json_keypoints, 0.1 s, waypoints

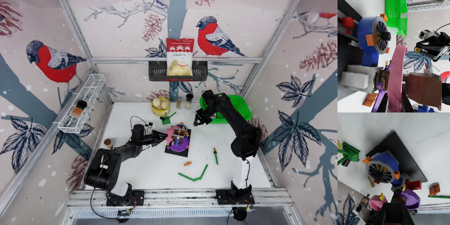R 384 -116 186, 1 42 -91, -75 -59 -29, 19. L 311 85 146, 31 -92 -25, 3 -25 97, 16. Camera -127 74 901, 65 -1 -76, -1 -100 1
{"right": {"points": [382.9, -166.5, 295.0, 398.7, -104.2, 191.8, 369.6, -127.0, 180.8]}, "left": {"points": [274.2, 195.1, 175.9, 311.9, 80.5, 163.3, 310.9, 89.6, 128.6]}}

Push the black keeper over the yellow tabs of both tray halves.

{"right": {"points": [380.6, -169.3, 278.2, 384.7, -109.4, 173.8, 369.4, -121.1, 168.4]}, "left": {"points": [275.1, 195.4, 176.2, 311.7, 82.5, 156.0, 311.3, 87.6, 136.6]}}
